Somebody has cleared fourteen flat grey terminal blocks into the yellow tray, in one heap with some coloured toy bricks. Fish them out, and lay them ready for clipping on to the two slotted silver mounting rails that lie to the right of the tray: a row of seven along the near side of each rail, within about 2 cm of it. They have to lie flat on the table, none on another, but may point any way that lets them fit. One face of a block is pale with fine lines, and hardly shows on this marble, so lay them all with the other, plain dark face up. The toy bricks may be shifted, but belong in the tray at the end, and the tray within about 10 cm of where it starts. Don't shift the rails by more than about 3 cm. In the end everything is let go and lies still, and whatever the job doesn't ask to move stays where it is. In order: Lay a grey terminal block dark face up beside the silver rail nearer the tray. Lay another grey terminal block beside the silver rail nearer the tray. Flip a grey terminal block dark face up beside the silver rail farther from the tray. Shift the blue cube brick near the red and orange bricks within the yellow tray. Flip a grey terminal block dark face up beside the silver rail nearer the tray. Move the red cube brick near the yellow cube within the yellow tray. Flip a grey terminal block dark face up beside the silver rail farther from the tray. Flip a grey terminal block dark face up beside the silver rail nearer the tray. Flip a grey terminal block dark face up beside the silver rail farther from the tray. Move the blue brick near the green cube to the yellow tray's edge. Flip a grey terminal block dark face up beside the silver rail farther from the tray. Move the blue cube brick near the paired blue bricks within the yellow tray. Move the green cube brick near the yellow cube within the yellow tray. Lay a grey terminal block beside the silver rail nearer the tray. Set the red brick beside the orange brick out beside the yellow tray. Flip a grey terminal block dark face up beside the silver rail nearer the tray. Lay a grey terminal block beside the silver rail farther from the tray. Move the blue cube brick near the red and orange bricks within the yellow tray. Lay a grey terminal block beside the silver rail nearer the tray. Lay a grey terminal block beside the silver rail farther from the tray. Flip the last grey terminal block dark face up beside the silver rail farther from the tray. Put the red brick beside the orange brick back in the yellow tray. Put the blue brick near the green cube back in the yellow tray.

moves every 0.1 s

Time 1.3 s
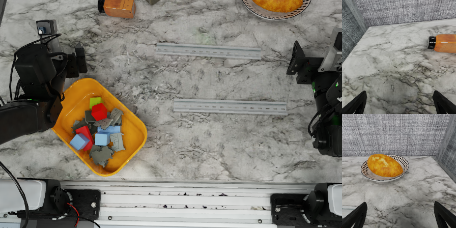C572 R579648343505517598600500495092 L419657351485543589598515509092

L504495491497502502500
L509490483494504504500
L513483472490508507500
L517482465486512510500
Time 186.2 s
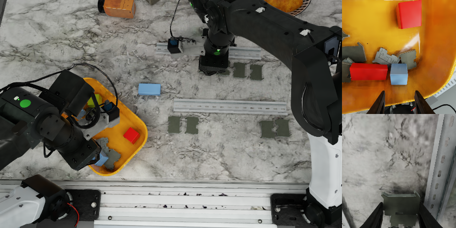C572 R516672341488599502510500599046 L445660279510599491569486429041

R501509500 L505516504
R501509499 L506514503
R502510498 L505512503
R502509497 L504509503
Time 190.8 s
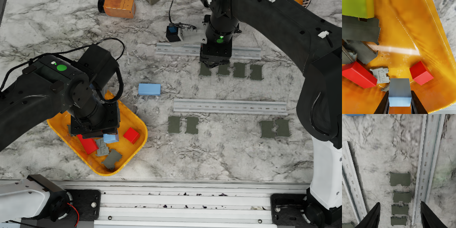C572 R516658340487599502509499600054 L455662292510599488598493519028

R502503500 L507503517500472504490
R501503500 L507504516500472504490
R501503500 L507505515500472503490
R501503500 L506506513500472503490
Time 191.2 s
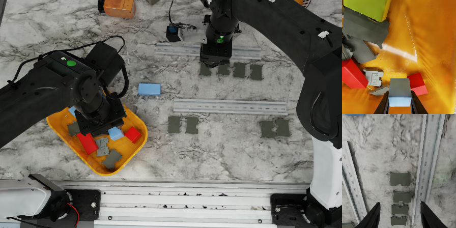C572 R516658340488599502509499600054 L457665295509599488589497545028

R501503500 L506507512500472503490
R501503500 L505511509500476503490
R501503500 L505514507500480503490
R501503500 L504514505500485502490
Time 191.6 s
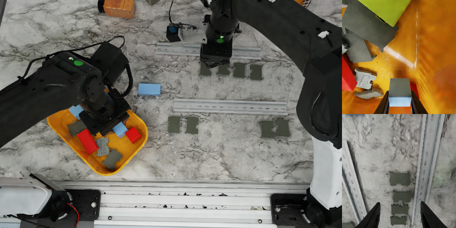C572 R516658340488599502509499600054 L459668297510599489577499564028

R500503500 L502512503500488502490
R501503500 L501507502500492502490
R500502500 L500504502500496502490
R500502500 L499502501500498502514
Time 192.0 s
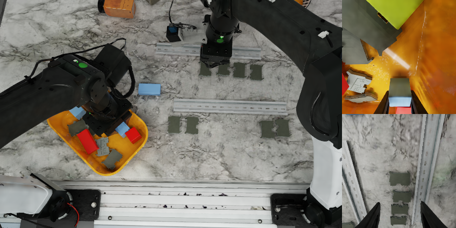C572 R516658340488599502509499600054 L459670298511599489572500570029

R500502500 L498501500500499502511
R501502500 L498501499500500502507
R500502500 L498501499
R500502500 L498501499
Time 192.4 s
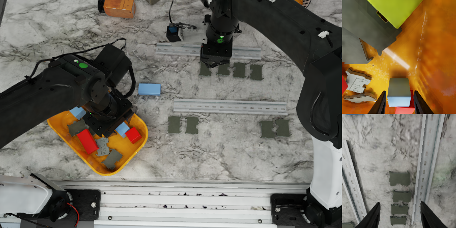C572 R516658341488599502510499600054 L460670298511599490572500570038

R500502499 L498501499
R500502500 L497497500
R500502500 L497492501
R500502500 L497485501
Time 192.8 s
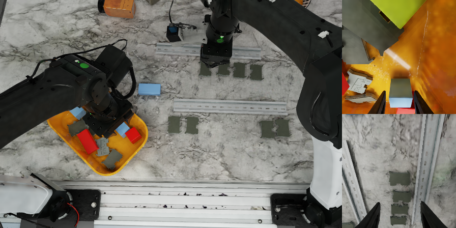C572 R516659341488599502510499600054 L459670298509599489572501570038

L497478503
L494473507
L489470509
L484473511504507501500
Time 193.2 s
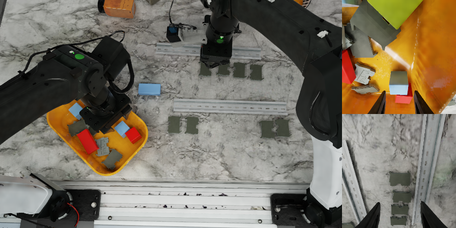C572 R516659340488599502510499600054 L458665300509599489572501570038

L481476512507514503500
L480480512509521505500
L480482513511525505500
L479482516512526506500
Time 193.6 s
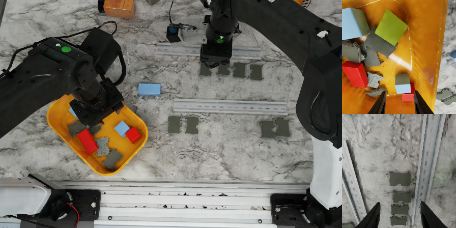C572 R516659340488599502510499600054 L454661303504600495582500557038

L479482517513527506500
L479483518513528506500
L480483519514528506500
L480483520514528506500
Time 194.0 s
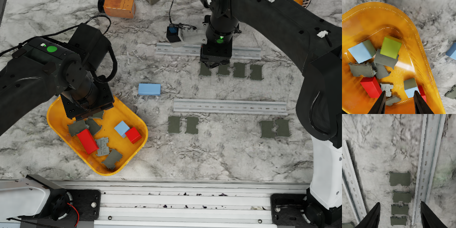C572 R516659340488599502510499600054 L448657306499600504594499535038

L481484520514528506500
L481486519514526506500
L483489517512524506500
L486490516511521505500
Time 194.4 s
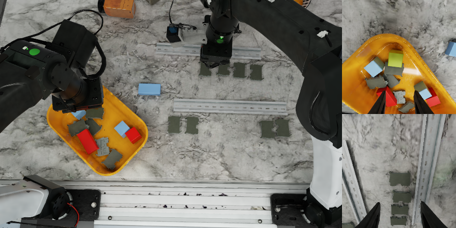C572 R516659340488599502510499600054 L443655310497599514599502512038

L491492514509515503500
L494497510507510502500
L496500508506506501500
L497503507505503500500
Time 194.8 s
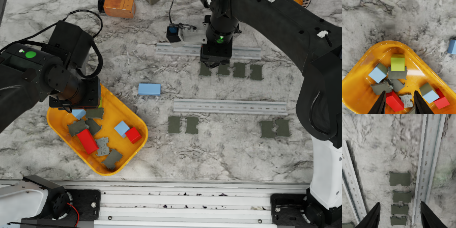C572 R516659340488599502510499600054 L442655311496598517600504502038

L498503508505502500500
L498502508505501499500
L498500508505501499500
L498498508505501499500
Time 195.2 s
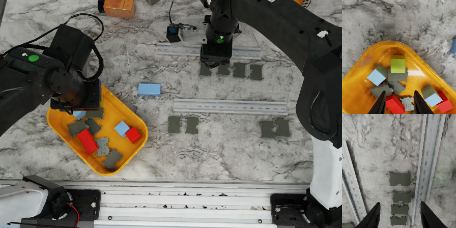C572 R516659340488599502510499600054 L442657311496598518600504502038

L498496508505501499500
L499495508504500499500
L498495507504500500500
L498495507504500500500
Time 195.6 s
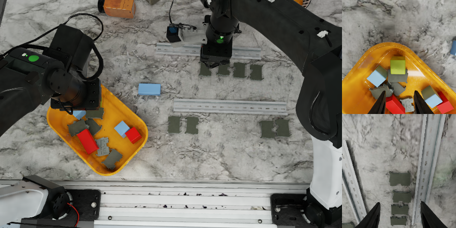C572 R516659340488599502510499600054 L441657311496598519600503502038

L499495506504500500500
L499496505503500499500
L500497503
L500498502
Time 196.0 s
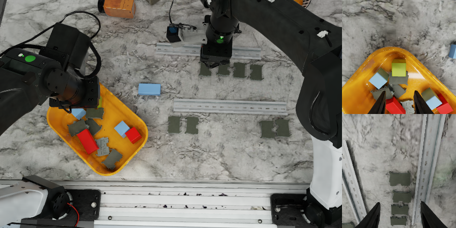C572 R516659340488599502510499600054 L441657313497598521600503502038

hold
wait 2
L500510504500500499500
L500519507501499498500
L499525508500499497500
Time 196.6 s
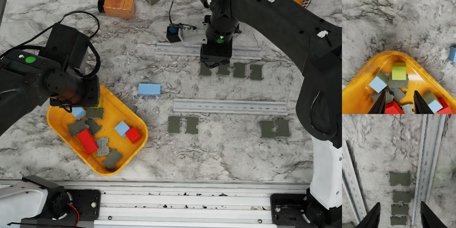C572 R516659341488599502510499600054 L441658314497597523600502503038

L500527506
L502523507
L503519506
L502517504
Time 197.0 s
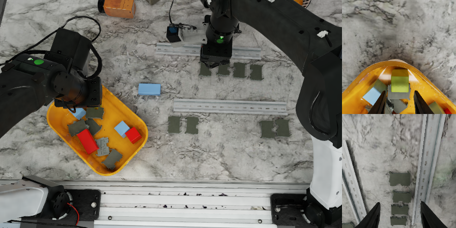C572 R516659341488599502510499600054 L440664316498597523600501503038

L502514502
L502514501
L502514500
L501516500
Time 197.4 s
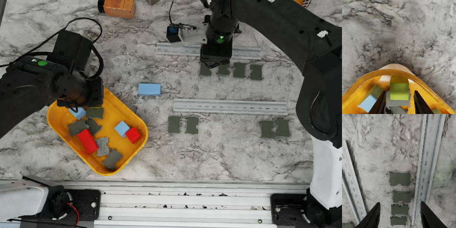C572 R516659341488599502510499600054 L441667317499597524600501503038

L501516499
L501513499
L501509498
L501507497
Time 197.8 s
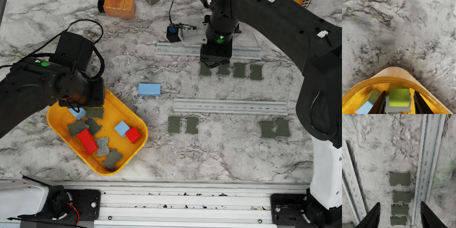C572 R516659341488599502510499600054 L441668318499597524600501503038

L501507496
L500507496
L500507496
L500506496
L500504497
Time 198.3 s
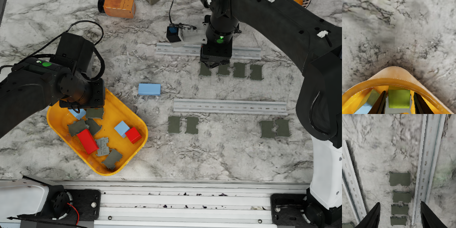C572 R516659341488599502510499600054 L441670317499597522600500503038

L501502498
hold
hold
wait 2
L500500500500500500481
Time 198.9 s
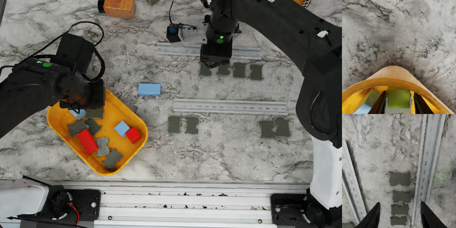C572 R516659341488599502510499600054 L441670317499598522600500503034

L500500500500500500481
L500500500500500500489
L500500500500500500491
L500500500500500500491
L500500500500500500492
L501493498
L502485496
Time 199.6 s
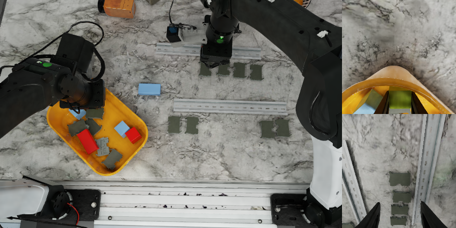C572 R516659341488599502510499600054 L441670317499598522600500503028

L508473489
L514461485
L524466480
L528480474
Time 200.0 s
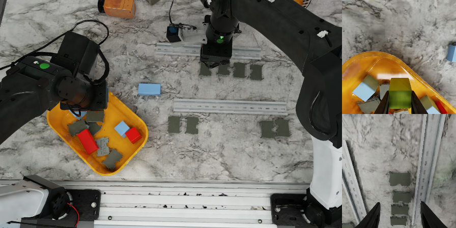C572 R516659341488599502510499600054 L446662312501597522600499500028

L523494473499496502490
L513508481499495502490
L504517489500494502490
L501520495501495502490
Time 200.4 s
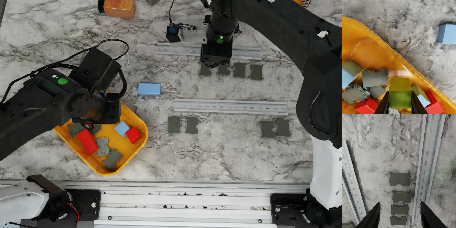C572 R516659341488599502510499600054 L452666305500598519600500500028

L503519500502496502490
L505513504503497501490
L504509505504498500490
L503503505504498500490
